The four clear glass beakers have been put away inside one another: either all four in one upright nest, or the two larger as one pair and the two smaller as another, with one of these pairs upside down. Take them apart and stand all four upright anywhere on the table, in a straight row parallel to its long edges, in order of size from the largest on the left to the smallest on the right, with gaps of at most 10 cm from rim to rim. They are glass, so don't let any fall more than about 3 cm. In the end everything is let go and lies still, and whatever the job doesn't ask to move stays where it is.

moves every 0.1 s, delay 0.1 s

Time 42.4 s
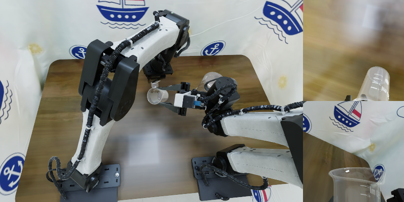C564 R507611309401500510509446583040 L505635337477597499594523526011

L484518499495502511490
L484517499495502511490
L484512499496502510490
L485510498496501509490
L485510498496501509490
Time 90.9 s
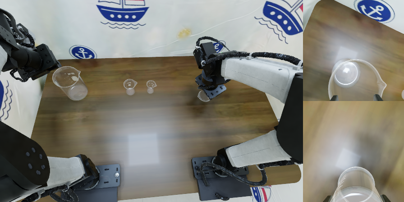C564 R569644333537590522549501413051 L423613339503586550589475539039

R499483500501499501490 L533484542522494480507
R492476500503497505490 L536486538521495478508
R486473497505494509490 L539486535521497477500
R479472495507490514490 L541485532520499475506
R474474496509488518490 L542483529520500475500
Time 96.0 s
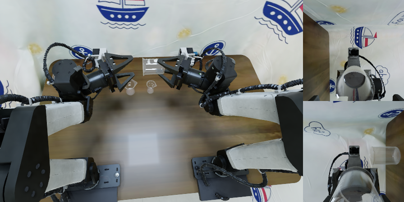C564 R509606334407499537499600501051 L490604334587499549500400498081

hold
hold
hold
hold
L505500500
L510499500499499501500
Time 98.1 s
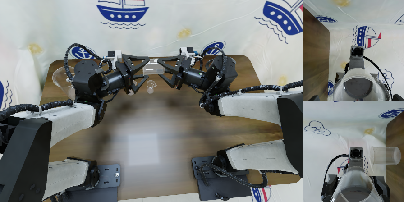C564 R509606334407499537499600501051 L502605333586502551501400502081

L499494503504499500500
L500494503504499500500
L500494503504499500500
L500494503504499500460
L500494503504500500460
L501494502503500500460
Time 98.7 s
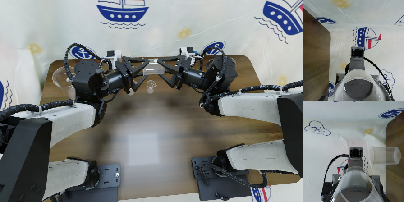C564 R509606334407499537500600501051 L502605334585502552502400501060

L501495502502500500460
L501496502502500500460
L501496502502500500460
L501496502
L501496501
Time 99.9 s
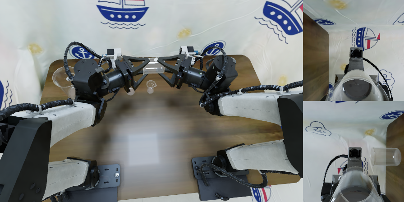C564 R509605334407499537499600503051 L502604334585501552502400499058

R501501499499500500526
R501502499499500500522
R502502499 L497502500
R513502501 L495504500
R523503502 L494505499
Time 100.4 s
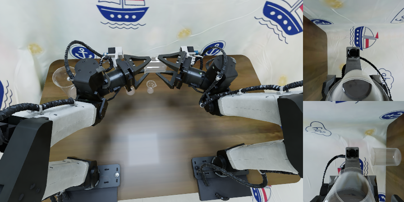C564 R509605334407499537499600502075 L503603334586500551502400497058

R531503502 L492501498
R535503501 L488498497
R524504497 L487483497498501501490
R513505494498497500500 L490468495498501502490
R505506493498497500500 L495467493498503502490
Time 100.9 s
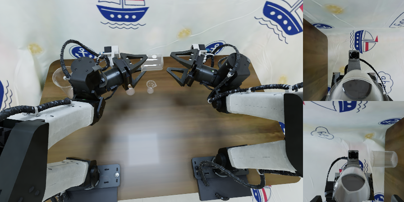C564 R519604336408498538499600503075 L500600336584500554502400496058

R504506495 L492481493495503509490
R505506497 L486502495490503515490
R505507498 L480516495487502522490
R506507499 L478522492487503525490
R505506499 L478528488487504526490
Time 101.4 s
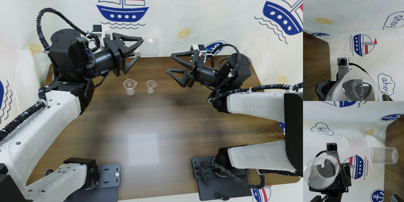C564 R519604335407498536499600503075 L495587339582509556517402492058

R503505499 L478532485486504527490
R501503499 L478534483486504527490
R500502500 L477536484486503527490
L474539486486501527490
L472539486486500528490
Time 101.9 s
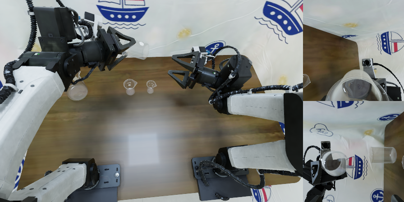C564 R520605335407498536499600502075 L488591340574538555549413495058

L472537486486500528490
L471534486487500528490
L470534486488499527490
L470534485488499527490
L470533486488499527490
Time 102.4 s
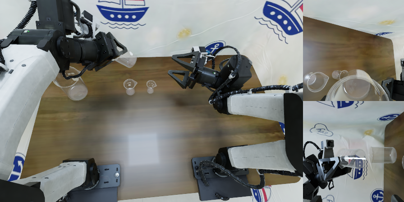C564 R520605335407498536499600502075 L478600340555564553576435500058

L471532487489499527490
L471532487489499527490
L472532486489499527490
L473532487490499527490
L472531488490499528490
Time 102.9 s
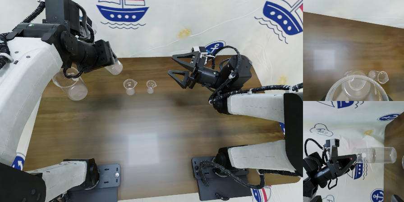C564 R520605335407498536499600502075 L468609341529581551593465504058

L472535488490499527490
L471540487490499526490
L477549486490499520490
L484556486491498514490
L490555488493499508490
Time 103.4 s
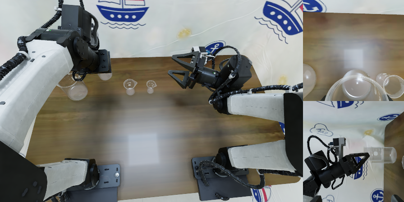C564 R520605335407498536499600502075 L460620341503588548600494505058

L493538490495499505490
L496530492497499502490
L497527493497499501490
L498532489495499501490
L498533487494499500490
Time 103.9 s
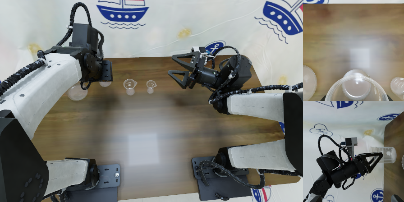C564 R520606335407498536499600502075 L458630342498588548600499505058

L499530487494499500490
L499524487495499500490
L499523487494499500490
L499523485494499500490
L499525484493499500490
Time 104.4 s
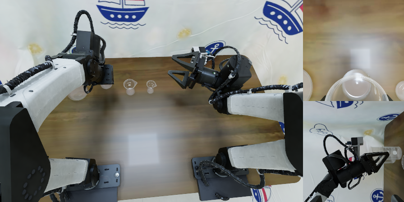C564 R520606335407498536499600502075 L458635342498587549600499505058

L499526483493499500490
L499524484493499500490
L499521484493499500490
L499518484493499500490
L499517483493499500490
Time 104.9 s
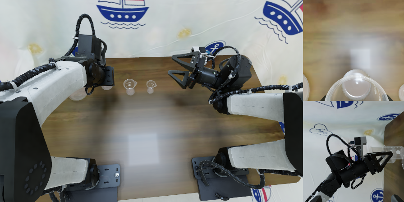C564 R520606335407498536499600502075 L458638343498587549600499505058

L499517482493499500490
L499517482493499500490
L499514484493499500490
L499508489495499500490
L499505492496499500490
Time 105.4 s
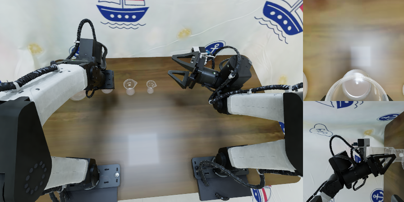C564 R520606335407498536499600502075 L458641340498589546600500505058

L499505493497499500490
L500504494497499500490
L500503495
L500501498
hold
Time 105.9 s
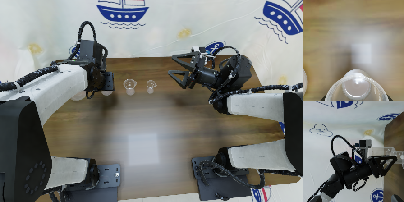C564 R520606335407498536499600502075 L458642338497590543600500505058

hold
hold
hold
L500500502
L500501502
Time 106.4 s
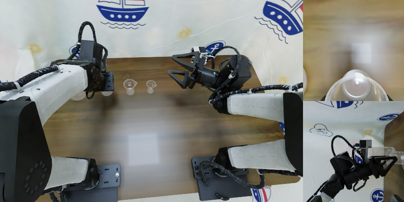C564 R520606335407498536499600502075 L458643338497590543600500506058

L500501502
L500500503
L500499503501501500520
L500499503501501500520
L500499503501501500518
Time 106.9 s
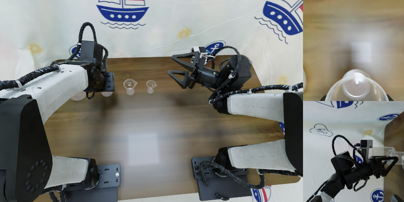C564 R520606335407498536499600502075 L458643338497591542600500506067

L500499503
L500499503
L500498503
L500498503
L500498503
L500497503
L500492503
L501487502
L501473497
L502459492
L501442482
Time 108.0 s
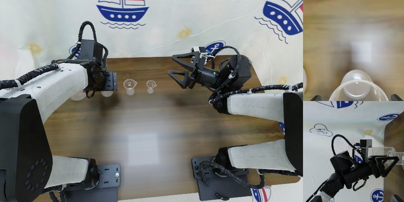C564 R520606335407498536499600502075 L458641338497591542600500506077

L500431474
L500439471
L500453469497500500500
L500476473494500500500
L501490479494500500500
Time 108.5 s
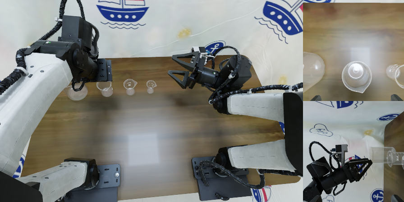C564 R520606335407498536499600502075 L457620334498588547600500506077

L501494485496500500500
L501493490
L501491493
L502491494
L502491496
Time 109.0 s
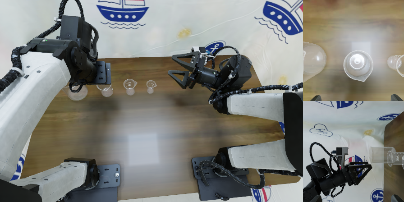C564 R520606335407498536499600502075 L457620330497591542600500506077

L501492498
L500495499
hold
hold
hold
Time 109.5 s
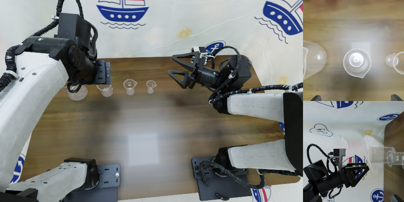C564 R520606335407498536499600502075 L458617330498590543600500505077

hold
hold
hold
hold
hold
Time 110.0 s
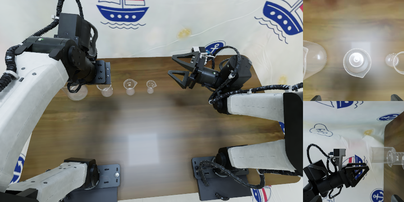C564 R520606335407498536499600502075 L458617329498590543600500505077

hold
hold
hold
hold
hold
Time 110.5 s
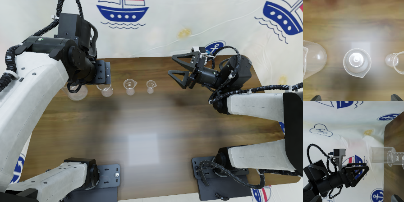C564 R520606335407498536499600502075 L458617329498590543600500506077

hold
hold
hold
hold
hold
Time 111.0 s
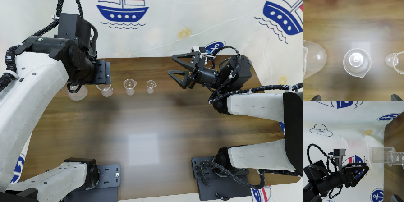C564 R520606335407498536499600502075 L458617329498590543600500506077

done
